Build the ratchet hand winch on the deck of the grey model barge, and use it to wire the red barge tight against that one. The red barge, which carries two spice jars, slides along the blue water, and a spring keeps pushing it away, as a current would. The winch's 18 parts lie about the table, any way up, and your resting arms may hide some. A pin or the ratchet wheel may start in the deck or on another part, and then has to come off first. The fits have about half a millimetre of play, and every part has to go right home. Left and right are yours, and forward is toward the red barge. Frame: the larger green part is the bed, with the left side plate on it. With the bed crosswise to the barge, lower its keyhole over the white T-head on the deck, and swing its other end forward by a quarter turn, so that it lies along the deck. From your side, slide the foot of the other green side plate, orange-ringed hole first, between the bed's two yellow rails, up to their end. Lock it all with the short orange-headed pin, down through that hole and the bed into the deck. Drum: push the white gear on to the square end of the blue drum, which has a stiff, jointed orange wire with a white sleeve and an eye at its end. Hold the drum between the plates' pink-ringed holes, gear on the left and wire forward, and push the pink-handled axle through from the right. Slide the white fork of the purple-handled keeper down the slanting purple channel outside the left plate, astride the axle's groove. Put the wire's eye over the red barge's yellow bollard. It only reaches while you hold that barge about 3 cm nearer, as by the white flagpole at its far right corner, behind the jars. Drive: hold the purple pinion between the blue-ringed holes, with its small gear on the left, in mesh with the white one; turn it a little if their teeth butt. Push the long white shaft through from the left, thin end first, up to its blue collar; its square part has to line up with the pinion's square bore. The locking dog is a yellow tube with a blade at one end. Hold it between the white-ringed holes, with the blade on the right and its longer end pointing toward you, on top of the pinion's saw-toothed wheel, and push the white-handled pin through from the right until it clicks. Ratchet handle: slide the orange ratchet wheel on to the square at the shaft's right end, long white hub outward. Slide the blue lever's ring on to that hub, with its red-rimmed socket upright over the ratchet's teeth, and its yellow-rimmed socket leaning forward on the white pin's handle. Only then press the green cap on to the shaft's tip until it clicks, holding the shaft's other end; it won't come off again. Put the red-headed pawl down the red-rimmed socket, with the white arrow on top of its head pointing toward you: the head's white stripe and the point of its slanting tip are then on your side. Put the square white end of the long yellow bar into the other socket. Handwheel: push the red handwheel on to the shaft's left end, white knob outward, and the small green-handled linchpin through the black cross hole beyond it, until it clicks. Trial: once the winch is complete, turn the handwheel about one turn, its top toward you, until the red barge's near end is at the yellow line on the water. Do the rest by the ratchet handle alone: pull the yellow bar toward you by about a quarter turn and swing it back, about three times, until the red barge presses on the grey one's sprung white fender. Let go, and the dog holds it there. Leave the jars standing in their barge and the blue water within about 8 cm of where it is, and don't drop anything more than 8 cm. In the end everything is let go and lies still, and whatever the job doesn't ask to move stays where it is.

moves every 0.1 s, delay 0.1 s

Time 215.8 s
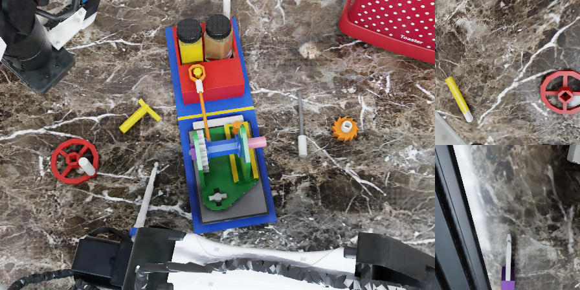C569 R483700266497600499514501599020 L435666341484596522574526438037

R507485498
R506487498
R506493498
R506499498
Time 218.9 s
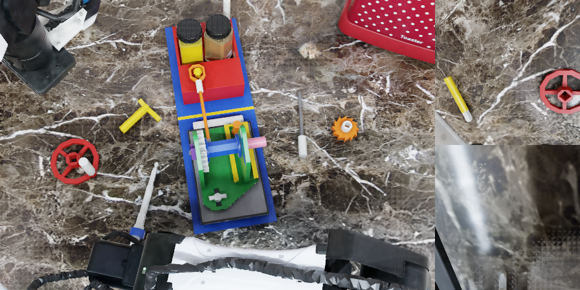C569 R484713266499600498516502599020 L434667341484596521574526438037

hold
R500499500501500500480
R500499500501500500480
R500499500500500500494
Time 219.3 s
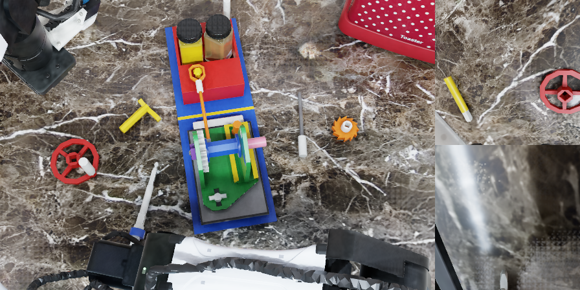C569 R484713266499600498516502599004 L434667341484596521574526438037

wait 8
R502492500501500499497 L507500497500498499500
R505484500501499497497 L514501495500495498500
R505472503503494498497 L524503490500492496500
R505463505506489498497 L532504486500489495500
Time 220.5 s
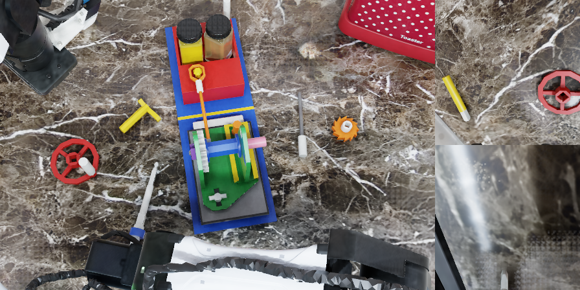C569 R484711266499600498516502599003 L436667340485597521576525440037

R505461511512475498497 L540506478499485493500
R504459516518463498497 L544508472498481493500
R503460518522453495497 L549510462497478492500
R503463520525449493497 L551508457497476492500
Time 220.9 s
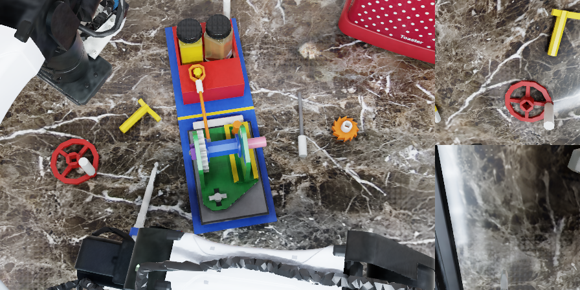C569 R484702269500600507494493600004 L449668335487597520583522448037

R502466522527447490497 L550508450497474492500
R503467524528448488497 L547506447497472493500
R502470524528449485497 L542506444497472494500
R501472523529450483497 L538505443497472495500
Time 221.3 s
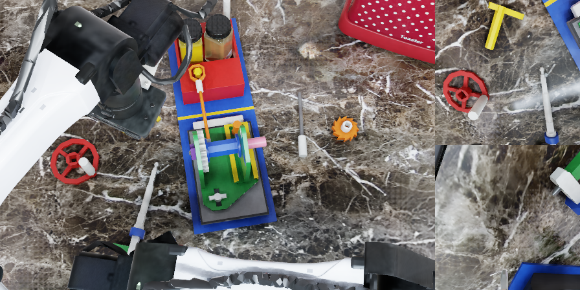C569 R483695274499596530446475580003 L468671322491598516592514464037

R501478522528452481497 L530506443497474497500
R501482521528454479497 L524505445497475498500
R501486519526460479497 L517504450497478500500
R501487516525465480497 L512504454497480500500
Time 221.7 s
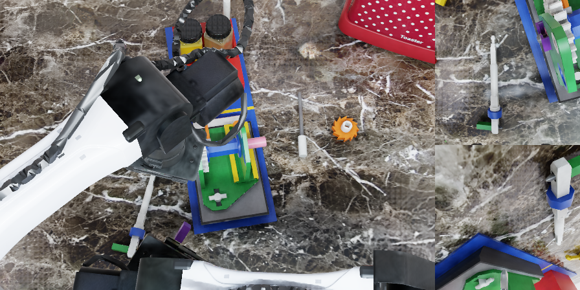C569 R483692280497587550413474541003 L481673305492599512598510482037

R501488513521472483497 L506503461498483501500
R503488510518477486497 L501503465498486502500
R503488507514483490497 L498502473499490502500
R504489505511488493497 L496501478499493502500
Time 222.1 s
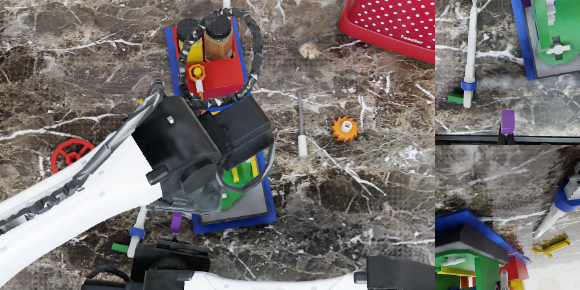C569 R483692283496578563402486512003 L487674294491599510599509494037

R503489503508493496497 L494501485499495502500
R503489502506495498497 L493500489499497503500
R504490501505497499497 L491501492499498503500
R504490501504498500497 L491500492499499503500
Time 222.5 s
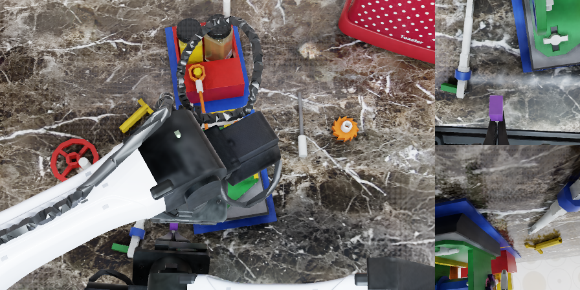C569 R483692284495575566401490504003 L487674291491599510600509498037

R505490500504498500497 L491500493499499503500
R503491500503499500497 L491500493499499503500
R502494501 L492500494
R501499501 L495500496
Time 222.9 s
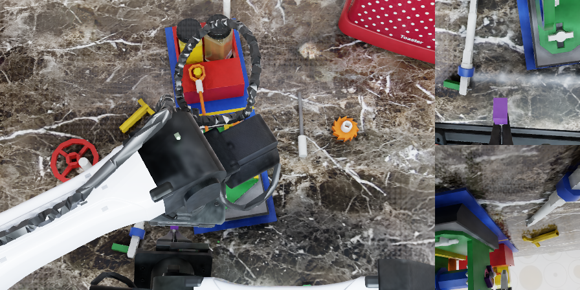C569 R483689283493573568401489502003 L486674290490599509599510499037

L497500498
hold
hold
hold
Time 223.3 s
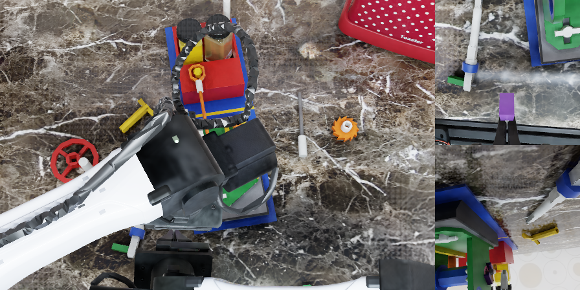C569 R483689284493573568401489502004 L485674289489599508599511499037

hold
L499505503
L499510506500500498500
L499514507
L501515508500500497500
L504515508501500497500
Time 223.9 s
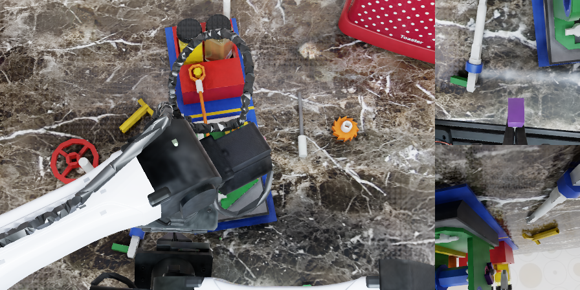C569 R483689284494573568401490502004 L483677289487599507599513500037

L505515508501501496500
L505516507501501496500
L505515507501501496500
L505514507501501496500
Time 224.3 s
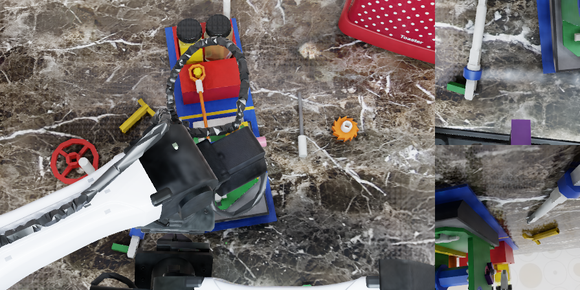C569 R483689284494573568401490502004 L482682289486599506599514500037

L505514507501501497500
L504512506501501497500
L503510505
L503506505
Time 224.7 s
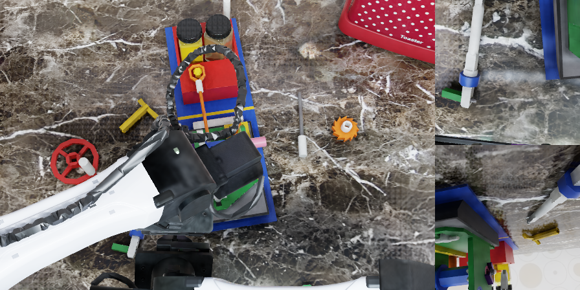C569 R483689284494573568401490502004 L482687289486599506599514500037

L504502505
L505500506
L505500505
L504500505
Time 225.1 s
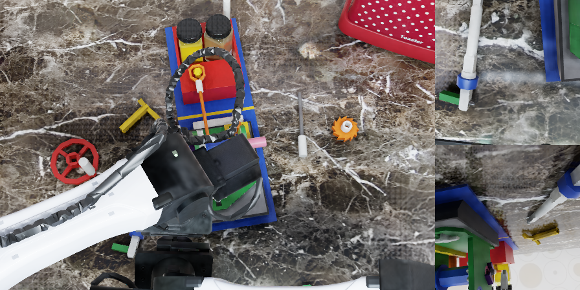C569 R483689284494573568401490502004 L482688289487599507599513500037

L504500505
L503500504
L502500503
L502500501
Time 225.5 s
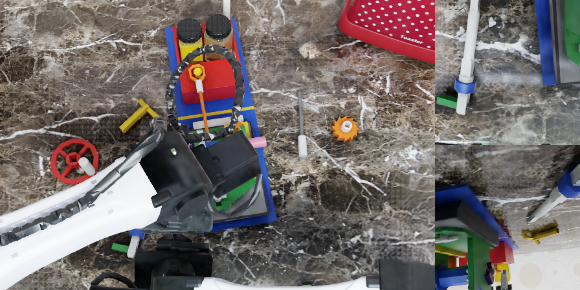C569 R483689284494573568401490502004 L482688291488599507599512499037

hold
hold
hold
L500500499499499500463
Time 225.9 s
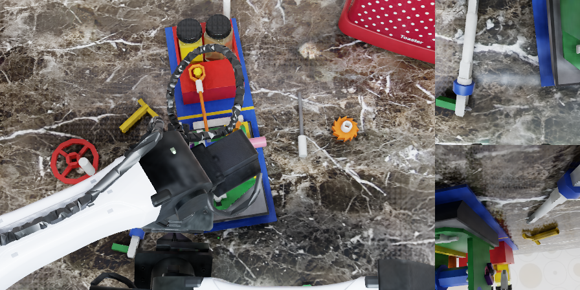C569 R483689284494573568401490502004 L482688291489599508599511499037

L500500499499500501463
L500500500499500501484
L499500500499500501490
L499500500499500501490
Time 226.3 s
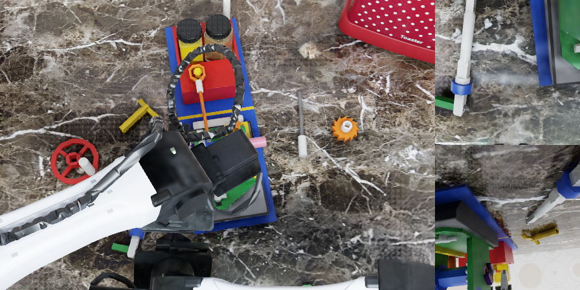C569 R483689284494573568401490502004 L483688291490599507599510499011

L499500500500500501490
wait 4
R501501500500500500528
R501501500500500500528
R502500499500500500520
R502500499
R503498497500500499500
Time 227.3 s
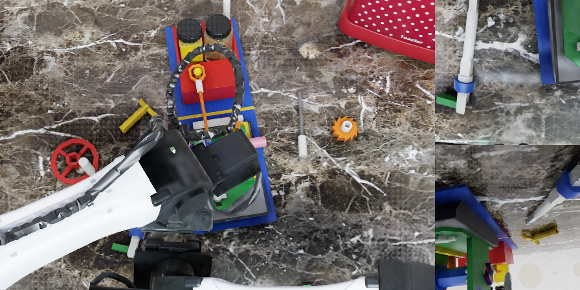C569 R483689284494573568401490502030 L482688290489599507599511499011

R504496494
R504491490
R503486487
R500482486
R498481488
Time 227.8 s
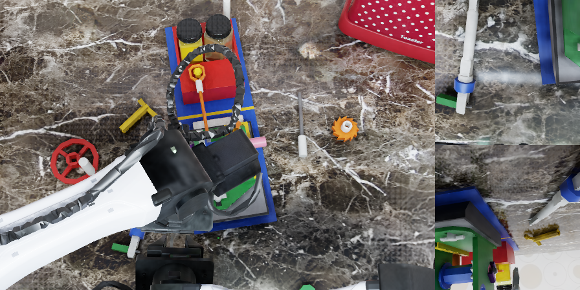C569 R484688281495573568400492501031 L482688290489599507599512499011

R499485493
R501491496
R502495499
R502496499
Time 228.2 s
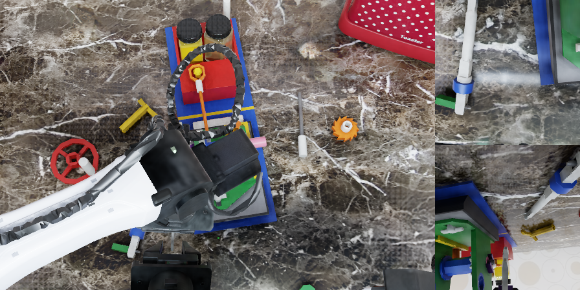C569 R483685279494573568400491502031 L483688291489599507599511499011

R500496499
R500496499
R499496499
R499496499
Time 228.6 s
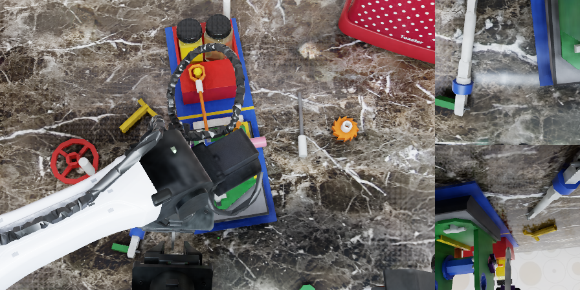C569 R484685279495573568400491502031 L483688291489599507599511499011

R499496500
R499496501
R500497501
R500497501
R500498501
R500498501
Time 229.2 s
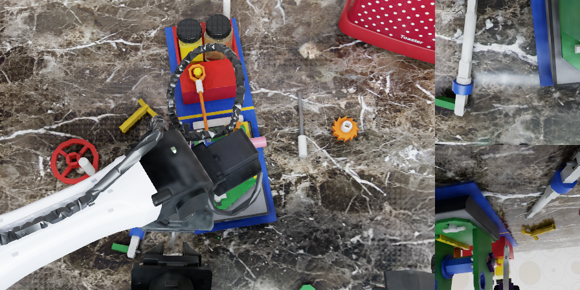C569 R484684278495573568400491502031 L483688291489599507599511499011

hold
hold
R500497505499502504500 L500498506499500500490
R501496509497504507500 L499497513498501500490
R501493515495506512500 L498493528
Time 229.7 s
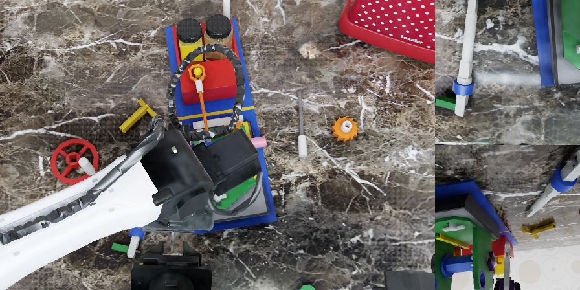C569 R483684278494573568401490502031 L482689291488599507599512499011

R503492519493508515500 L497488540498501498490
R505493525491510520500 L494483553498500497490
R504493527490511524500 L489483561498499496490
R504493532490512529500 L489479566499499495490
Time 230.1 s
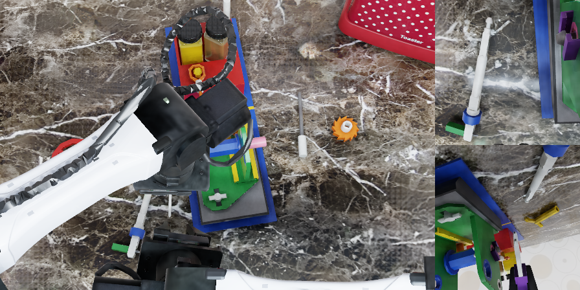C569 R486679285490574566404476511031 L480687307489599506599511503011

R502491536490513533500 L491477566500499494490
R503493538492513535500 L502471560503500492490
R502494538494512536500 L510468553505500491490
R502499534496509534500 L521467541506500490490
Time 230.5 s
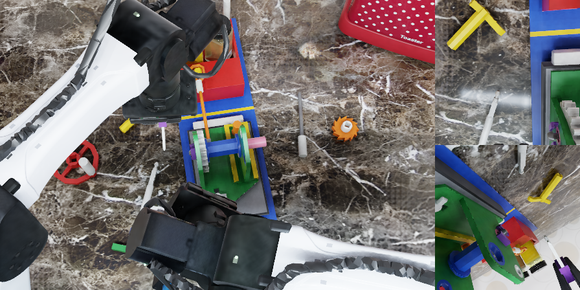C569 R492676298480574564417452529031 L478680331494599510599505510011

R501501532498508532500 L528468534506500489490
R500502527499506528500 L529483523503497489490
R499501523500504525500 L527496518499494489490
R498500518501503522500 L515518501493494494490
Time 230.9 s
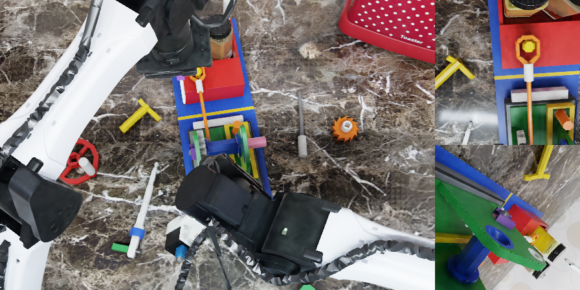C569 R499679308471569566434435539031 L486672345503598520599494511011

R498499515501502519500 L507531490489494498490
R497498511501501516500 L500533479488496501490
R497498509501501513500 L501525477491498501490
R496498505500500510500 L504511481497499498490
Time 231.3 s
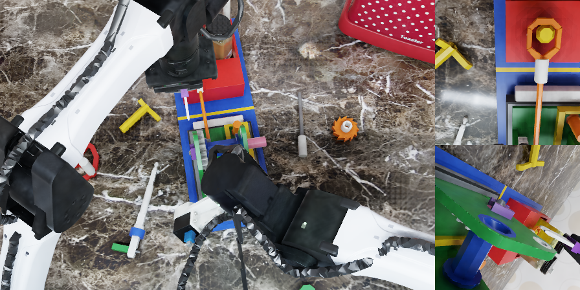C569 R502680312466565568444428541031 L485685341498600506599501517011

R495499503500499508500 L507500484500500496490
R495499502500499507500 L508489488503499494490
R495499502500499506500 L508485491504499493490
R495499502500499506500 L507484494504499493490
